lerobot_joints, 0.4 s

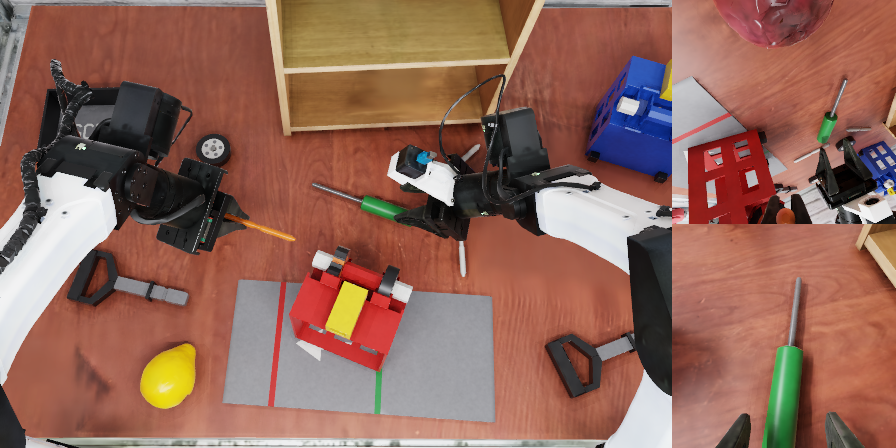R joints 16 113 62 -8 -41 -48, 380 -81 48, 19 74 -64, 97 -25 0, 45. L joints -14 94 69 -49 29 -83, 318 140 134, 13 -53 -84, 88 -33 34, 7. Camera 22 22 855, 37 0 -93, 0 -100 0
{"right_j1.pos": 15.7, "right_j2.pos": 112.7, "right_j3.pos": 61.8, "right_j4.pos": -7.9, "right_j5.pos": -41.4, "right_j6.pos": -48.1, "right_grip.pos": 48, "left_j1.pos": -13.8, "left_j2.pos": 93.5, "left_j3.pos": 69.1, "left_j4.pos": -48.6, "left_j5.pos": 29.0, "left_j6.pos": -83.4, "left_grip.pos": 8}

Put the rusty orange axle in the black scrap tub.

{"right_j1.pos": 15.7, "right_j2.pos": 112.7, "right_j3.pos": 61.8, "right_j4.pos": -7.9, "right_j5.pos": -41.4, "right_j6.pos": -48.1, "right_grip.pos": 49, "left_j1.pos": -8.2, "left_j2.pos": 97.9, "left_j3.pos": 79.8, "left_j4.pos": -57.6, "left_j5.pos": 20.5, "left_j6.pos": -77.3, "left_grip.pos": 0}
